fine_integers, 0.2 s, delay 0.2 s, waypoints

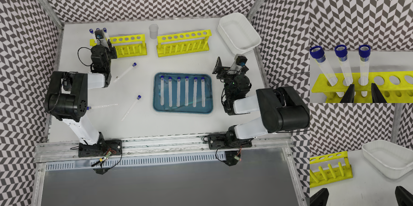R 361 -319 139, 99 -13 -10, -14 -99 -7, 92. L 504 262 129, 97 4 -24, 4 -100 -1, 25. Camera -46 52 836, 30 -2 -95, -6 -100 0
36077,-31910,13941,22904,-2345,20771,9180,50354,26236,12868,-24523,-391,-19161,2526

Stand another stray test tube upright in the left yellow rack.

36079,-31914,13950,22896,-2347,20773,9180,37039,20972,13868,-29681,3617,-12295,2501
